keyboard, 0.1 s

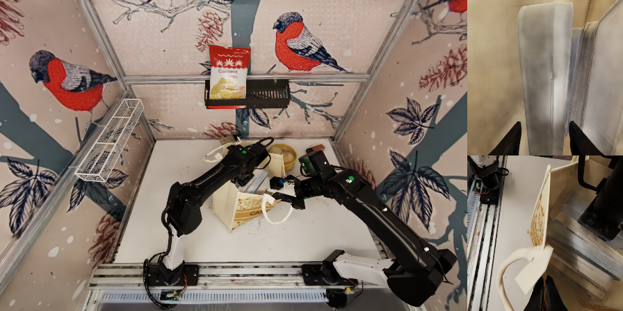R 138 610 316, -70 70 11, 3 -13 99, 5. L 5 711 475, -18 90 39, 71 40 -58, 48. Camera 887, -1 77 64, 100 1 0

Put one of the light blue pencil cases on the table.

R> x5 L> a1 f4 w1
